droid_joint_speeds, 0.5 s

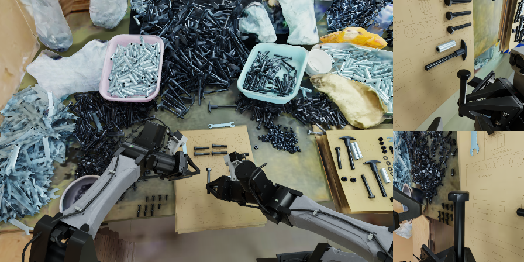R joints 44 80 42 -2 -15 61, 245 -8 129, 35 70 -62, -3 -65 -76, 9. L joints -25 98 73 -44 47 -27, 287 46 161, -9 -76 -64, -8 -64 77, 34. Camera 46 48 870, 48 -3 -88, -8 -100 -1

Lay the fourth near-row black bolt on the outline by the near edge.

[0.00, 0.00, 0.00, 0.01, 0.00, 0.00, 1.00, -0.16, 0.09, -0.05, 0.28, -0.07, -0.21, 0.63]
